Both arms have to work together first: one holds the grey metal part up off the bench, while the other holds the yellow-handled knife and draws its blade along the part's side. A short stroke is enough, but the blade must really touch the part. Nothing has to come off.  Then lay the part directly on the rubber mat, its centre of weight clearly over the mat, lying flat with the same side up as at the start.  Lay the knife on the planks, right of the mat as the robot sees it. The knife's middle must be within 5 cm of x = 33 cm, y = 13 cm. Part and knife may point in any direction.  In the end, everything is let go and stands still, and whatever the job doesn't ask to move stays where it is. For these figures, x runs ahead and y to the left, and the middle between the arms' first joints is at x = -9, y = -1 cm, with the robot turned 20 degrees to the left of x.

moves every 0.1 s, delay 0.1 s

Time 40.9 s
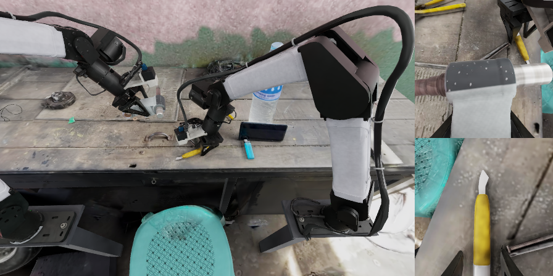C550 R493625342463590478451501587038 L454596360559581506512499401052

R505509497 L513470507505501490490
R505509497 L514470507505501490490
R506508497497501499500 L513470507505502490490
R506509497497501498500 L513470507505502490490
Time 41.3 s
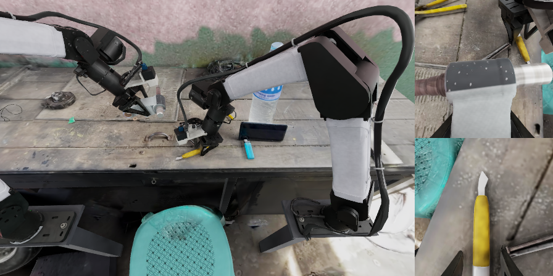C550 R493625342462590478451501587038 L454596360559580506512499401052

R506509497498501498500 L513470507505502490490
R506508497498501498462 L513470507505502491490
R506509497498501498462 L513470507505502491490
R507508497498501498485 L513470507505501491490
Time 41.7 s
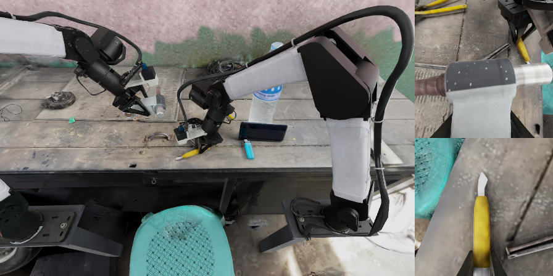C550 R493625342462590478451501587016 L454596360559580506512499401052

R507508497498501498484 L513470507505501491490
R507508497498501498484 L513470507505502491490
R507508497498501498490 L513470507505502491490
R507508497498501498490 L513469507505502491490
R507495497498501498490 L513469507505501491490
R507482497 L513469507505501490490
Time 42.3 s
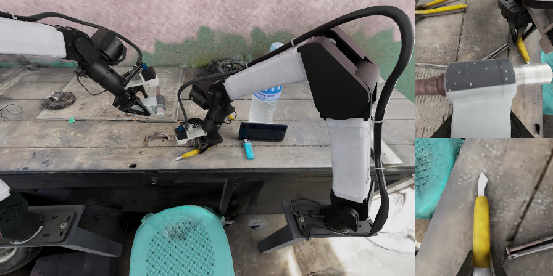C550 R493625342461589477452501588016 L454596360559580506512498401052

R505464502499505500490 L513469507505502490490
R500447510502509504490 L513469507505502491490
R493442521506515510490 L513469507505502491490
R488440528509519514490 L513469507505502491490
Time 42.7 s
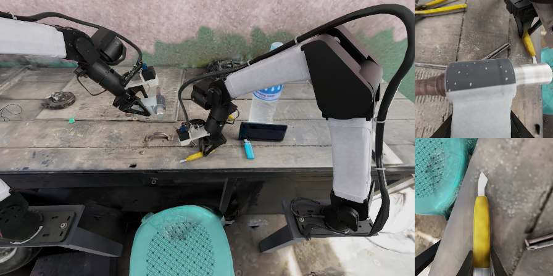C550 R497622339466590473456510589016 L454596360559580506512498401052

R491447529508522514490 L513469507505502490490
R497457524504523512490 L513468507505501490490
R501464520502524510490 L513468507505502491490
R501464520502524511490 L513469507505502491490
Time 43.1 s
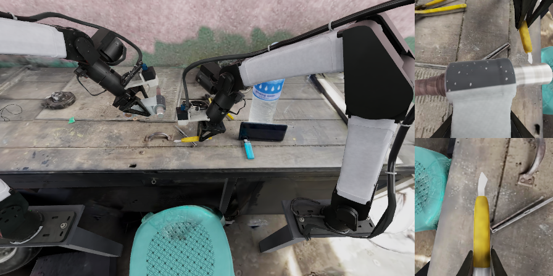C550 R494611347452587487474500597016 L454596360559580506512498401052

R501461520503524511490 L513468507505502490490
R502460521503525511490 L513468508506501490490
R502460522504525511490 L513468508506502490490
R503461523503525511490 L513468507505502491490
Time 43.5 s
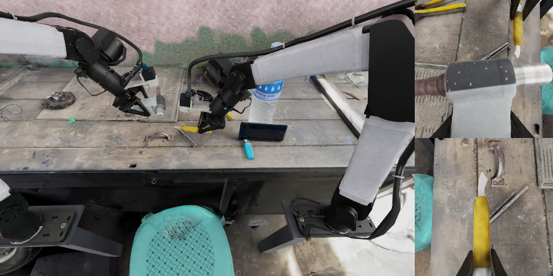C550 R494605353441581502500498600016 L454596360559580506512498401052

R504462523503525511490 L513468507505502491490
R504461523504526511490 L513468508506501490490
R505461523504526510490 L513468508506501490490
R505460523504526511490 L513468508506502490490
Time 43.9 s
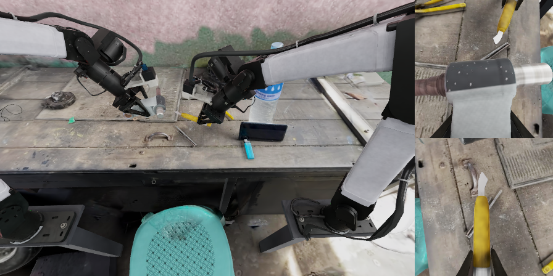C550 R495600357437577515521497598016 L454596360559580505512498401052

R500465518504521509490 L513468507505502491490
R497470512504516507490 L513468507505502491490
R495473510504512505490 L513468507505501491490
R492473507505509505490 L513468508506501490490
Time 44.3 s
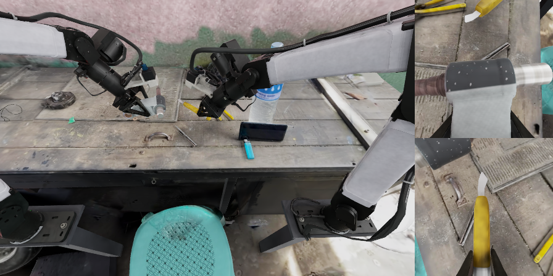C550 R496596362438574527539499592016 L454596360559580505512498401052

R490471507505507506490 L513468508506502490490
R489470508506506506490 L513468507506502490490
R488470509507506506490 L513468507506502490490
R489470509507505506490 L513468507505501491490
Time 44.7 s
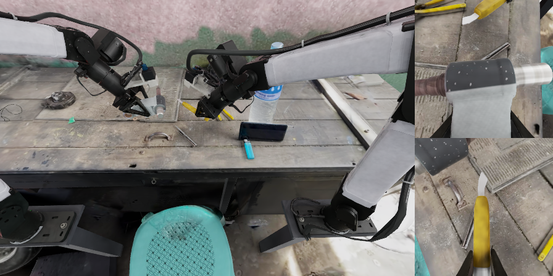C550 R494596361439573530544500590016 L454596360559580505512498401052

R491471510507503506490 L513468507505502491490
R493471510506503505490 L513468508506502490490
R494472510506502505490 L513468508506502490490
R494472510506502505490 L513468507506501490490
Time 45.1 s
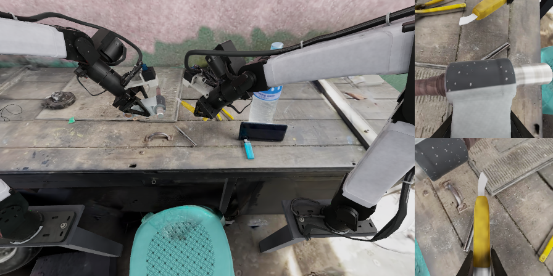C550 R493595361439573531546500589016 L454596360559580505512498401052

R494473509506501504490 L513468507506501490490
R494473509506501504490 L513468507505502491490
R494473509506501504490 L512469506505502491490
R495475508506501504490 L513468507505502491490
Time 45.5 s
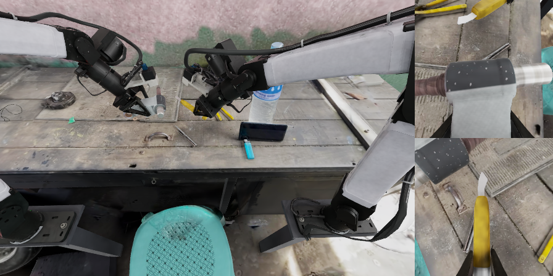C550 R493595361438572532546500589016 L454596360559580506512498401052

R496476508506501504490 L513468507505502490490
R496476508506501504490 L513468507506501490490
R496476508506501504490 L513468507506502491490
R496476508506501504490 L513468507505502491490
R496476508506502504490 L513468507506502491490
R496476508506501504490 L513468507506502490490
R497479506505501503490 L513468508506501490490
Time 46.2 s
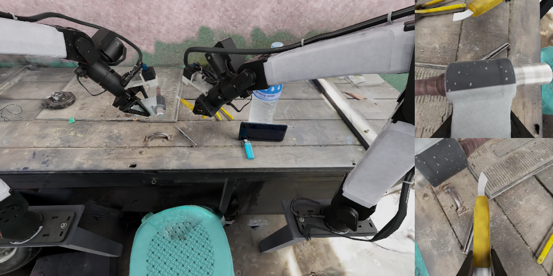C550 R493594362438571533547499588016 L454596360559580506512498401052

R497481504504501503490 L513468507505502491490
R497481504504501503490 L513468507505502491490
R498482503504500503490 L513468507506502491490
R497482503504500503490 L513468508506501490490
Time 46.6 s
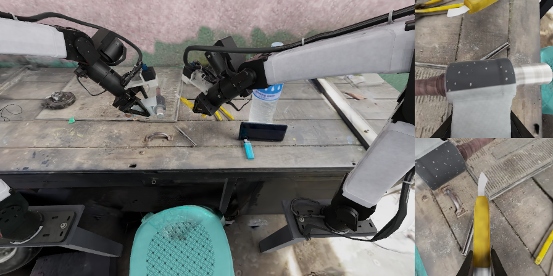C550 R493593363438571534547499588016 L454597360559581505512498401052

R497482503504500503490 L513468508506501490490
R497483503504500503490 L513468508506502490490
R497482503504500503490 L513468507506502491490
R497482503504500503490 L513468507505502491490
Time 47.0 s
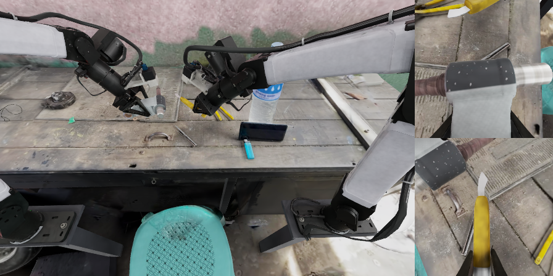C550 R493593363438571534547499588016 L454596360559580506512498401052

R497482503504500503490 L513468507505501491490
R492486501504500503490 L513468508506501490490
R488488499504500503490 L513468508506502490490
R489491498503500502490 L513468507506502491490
R490495498 L513468507506502491490
R491498499 L513468507505502490490
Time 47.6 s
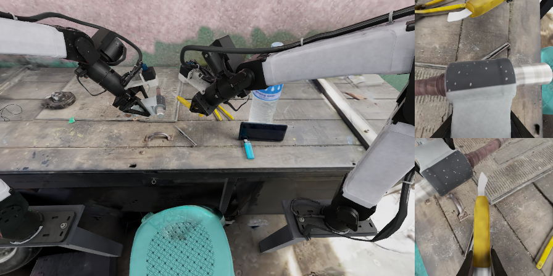C550 R490592362437569535546497589016 L454596360559580506512498401052

R490500499 L513468507505501491490
R490503499 L513468507506502491490
R490506499 L513468507506502491490
R490508499 L513468507506502491490
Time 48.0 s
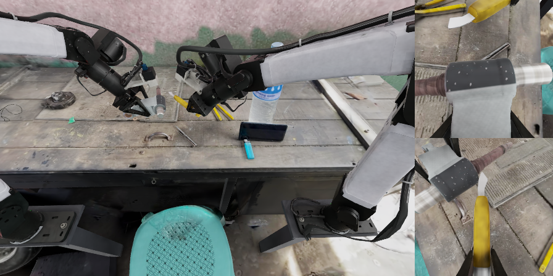C550 R487591361436568536546497589016 L454596360559580506512498401052

R492508500 L513468507505501491490
R494505501 L513468507505501491490
R496503502 L512469507506502491490
R497502502 L511470507506501491490
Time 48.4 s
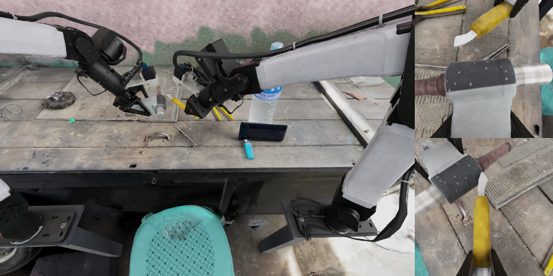C550 R486592360437568536546497588016 L455596360560580505512498401052

R497502501 L511471507506501492490
R497503501 L510471507505501492490
R497503501 L510471507505501492490
R497503501 L510471507505501492490
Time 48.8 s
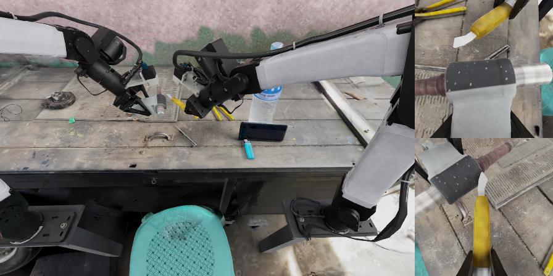C550 R486592360437568536547497588016 L455596360560579505512498401052

R497503501 L510472507505501492490
R497503501 L510472507505501492490
R497502501 L510472507505501493490
R498501501 L509472507505501493490
L509472507506501493490
L509472507505501493490
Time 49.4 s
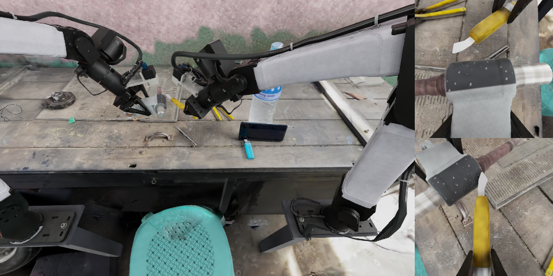C550 R485593361437568536547497588016 L455596360561579505512498401052

L509472507505501493490
L509472507505501493490
L509472507505501493490
R500503500 L509472507505501493490
R501505499 L509472507505501493490
R501508498 L509472507505501493490
R501512496 L508476506505501493490
R501515494 L506483502503501495490
R501519491497499498490 L504486501503501496490
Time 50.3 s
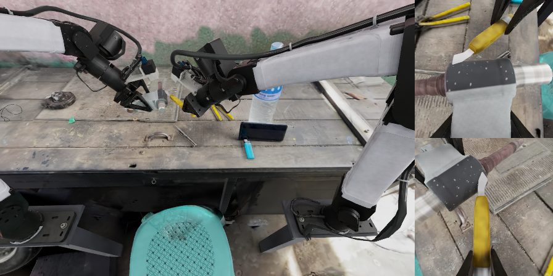C550 R484591362436566539548495587016 L456592361563578507512499401052

R500519490497499497490 L504486501503501496490
R499520488496499496490 L504486501503501496490
R501519484496498496490 L504486501503501496490
R502517481496497496490 L504486501503501496490
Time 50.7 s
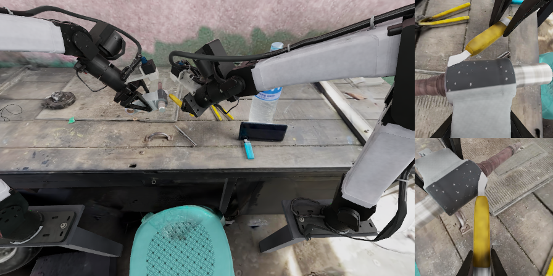C550 R483591362436565541550495586016 L456592361563578507512499401052

R503515476496497497490 L504486501503501496490
R505514471496496497490 L504486501503501496490
R506514466496495497490 L504486501503501496490
R507513463496494497490 L504486501504501496490
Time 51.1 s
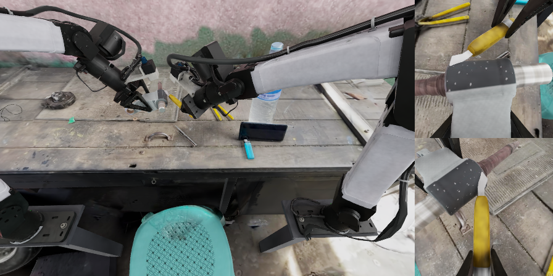C550 R484592361437565543553495585016 L456592361563578506512499401052

R506512468496493497490 L504487502504501496490
R505511469495493497490 L503487502504501497490
R504512469495492497490 L503488502504501497490
R504512467495492497490 L503488502504501497490
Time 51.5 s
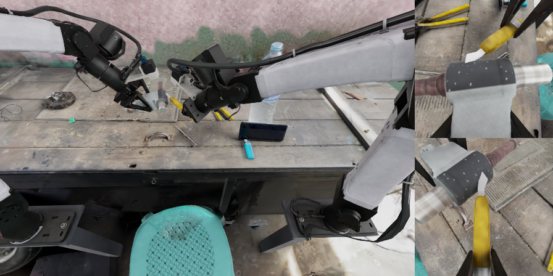C550 R485591358438565544554494584016 L457592361563577506512498401052

R504512468495492497490 L502488502504501497490
R504512468495492497490 L502488502504501497490
R505512468495492497490 L502488502504501498490
R505513467495491497490 L502489502504500498490
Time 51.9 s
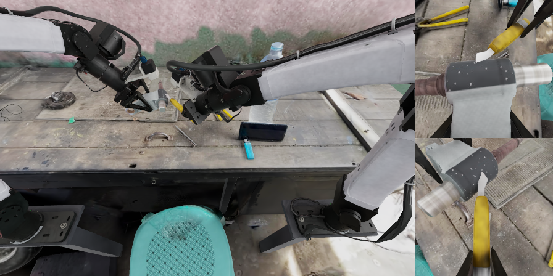C550 R485591355439565545555494584016 L457592361564577506511498401052

R504513470495491497490 L502489502504500498490
R503513473495491497490 L502489502504500498490
R503513474495491497490 L501489502504500498490
R503513475495491497490 L501489502504500498490
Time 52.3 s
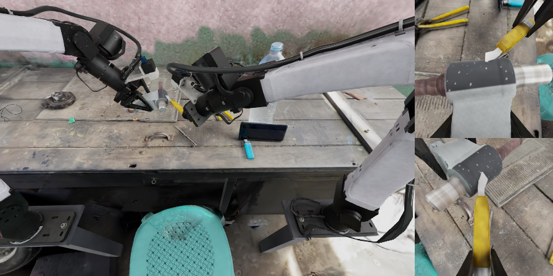C550 R486591354439565545555494584016 L457592361564577506511499401052

R503514475495491497490 L501490502503500498490
R503514474495491497490 L501490501503500498490
R503515474495491497490 L501491501503500498490
R503515475495491497490 L501491501503500498490
R503515475495491497490 L501491501503500498490
R502515475495491497490 L501491501503500498490
R502515475495491497490 L501491501503500498490
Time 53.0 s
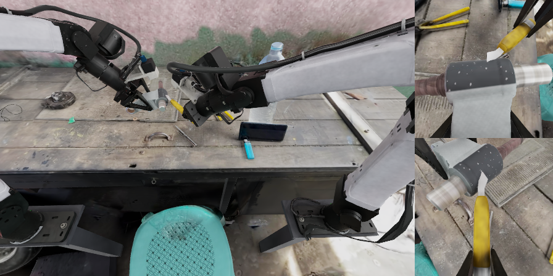C550 R486590354439565545555494583016 L457591361564576507511500401052

R502516475495491497490 L501492500
R502517475495491497490 L500494500
R502519475494491496490 L501497499
R503521474494491495490
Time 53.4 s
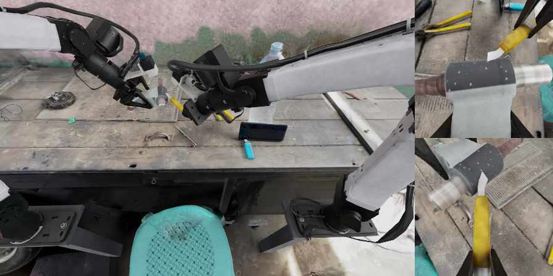C550 R486589354438563546555494583016 L457589362565576509511502401052

R503521474494491495490
R503521474494491495490
R502521474494491496490
R503521474494491496490
R501520476494491496490
R500519477494491496490
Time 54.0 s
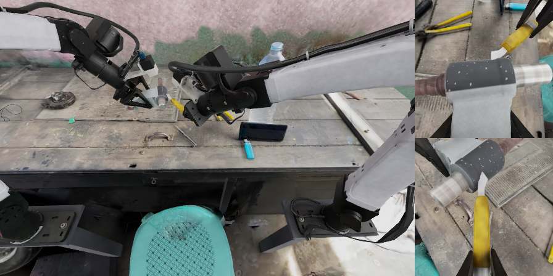C550 R486589353438564546555494583016 L457589362565576509511502401052

R500519478494491496490
R512519481494491496490 L491504507498497502490
R524519483494491496490 L481509516498494504490
R528521493493494495490 L473513524497492506490
R525516508494500495490 L464519532497489508490
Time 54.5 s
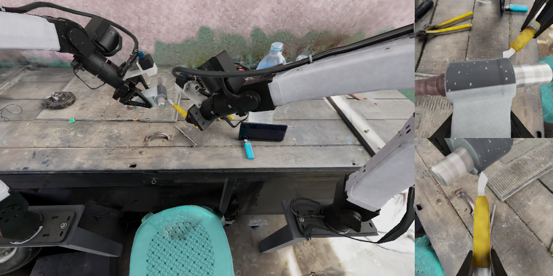C550 R490596348439570537549497587016 L456588364566574511513502401052

R522504525497506497490 L458529536496487512490
R516501521498506498490 L467536524493490512490
R509501525498507498490 L467545524491490514490
R504502529497509497490 L463550525489489516490
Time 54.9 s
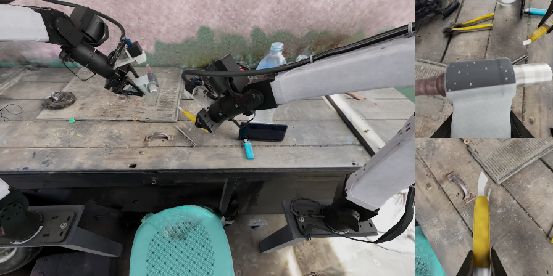C550 R496599352444574537553499585016 L448586372565574519522505403052

R503505535497512497490 L456552532490487517490
R504502528498511498490 L461548526491489516490
R506502529498512498490 L460548525491489516490
R507502533498514497490 L460548525490489516490
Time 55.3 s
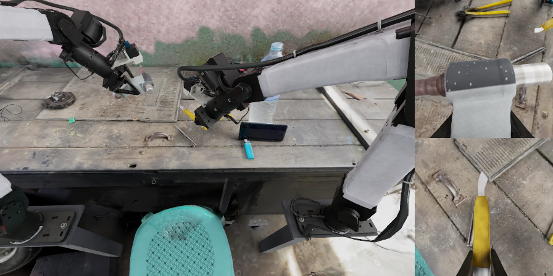C550 R495602357449578536558501582016 L441590380559577522530504405052

R507504540497516496490 L456550529490487516490
R508503532498513497490 L460548522490489516490
R507502532499513497490 L458550520489488516490
R507502533498514496490 L457550522489488516490
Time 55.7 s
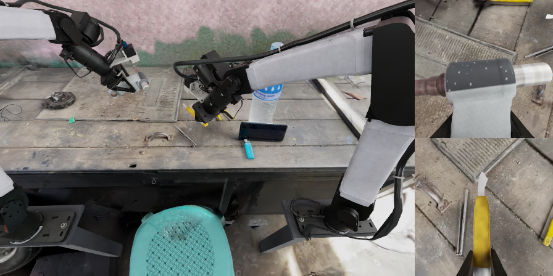C550 R496605363456582536566502575016 L433593387553581526538504408052

R507505539498516495490 L453551527489486516490
R509504532499513497490 L458549519489488516490
R510504532499514497490 L456552517488488516490
R510504534498514496490 L456554518488488516490
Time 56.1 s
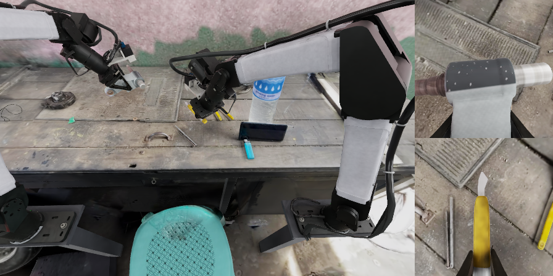C550 R496608370464586536573501569016 L426597395547584529546504411052

R508506540498516495490 L453557524488487516490
R509505532500513496490 L457554515488489515490
R508511531500512497490 L458561510488490515490
R507516531500512497490 L461566508489491515490
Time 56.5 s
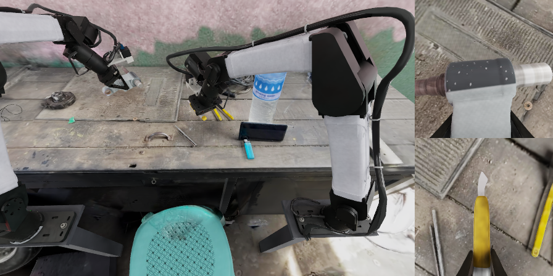C550 R496611376472589535579501561016 L419602402541586530553504415052

R506521534499513496490 L463570510489492514490
R510518527499511496490 L466565506489493513490
R508516523501509498490 L468563501489494513490
R506511520502506499490 L471559499491495512490
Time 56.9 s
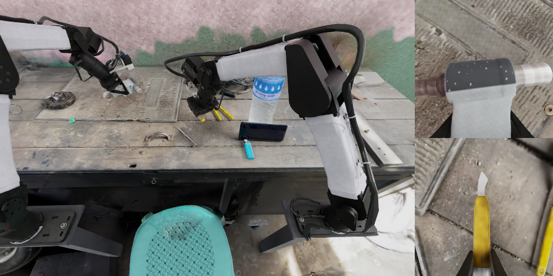C550 R496619381478591534583500556016 L414611406537588529557503418052

R504511519503505499490 L474556498492496511490
R505511519503505500490 L475558493490496511490
R505509518503505500490 L475561488487496511490
R506507517503505500490 L475563486486496511490
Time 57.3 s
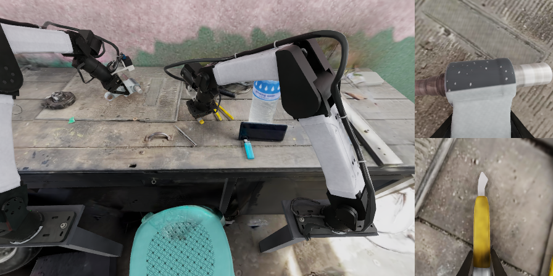C550 R495624383478592534584500555016 L413614410537587534557507418052

R506506517503505499490 L475563485486496511490
R506505517503505499490 L475561486487496511490
R507507516503504499490 L475559486488497511490
R507509515502504499490 L475560484488497511490
